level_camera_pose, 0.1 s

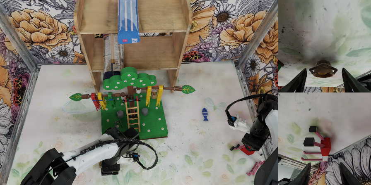R 469 834 275, 16 98 -13, 68 -1 73, 56. L -129 896 207, -29 95 -4, 13 0 -99, 68. Camera 926, 1 85 53, 100 -1 0
R617708319516598487568499573056 L468724302471595496513500401068

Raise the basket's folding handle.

R617708319516598487568499573055 L467725302468595495514500401063
